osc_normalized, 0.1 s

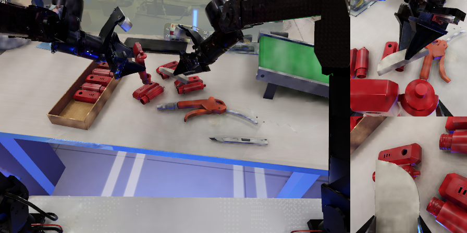R 404 -12 90, 8 68 -73, 67 -57 -47, 39. L 365 100 161, 33 -78 -53, -92 -39 0, 67. Camera -143 -15 491, 69 3 -73, 2 -100 -2

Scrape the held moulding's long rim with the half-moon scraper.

[0.047, 0.091, 0.009, 0.045, 0.065, 0.002, 1.00, 0.000, 0.000, 0.000, 0.000, 0.000, 0.000, 0.39]
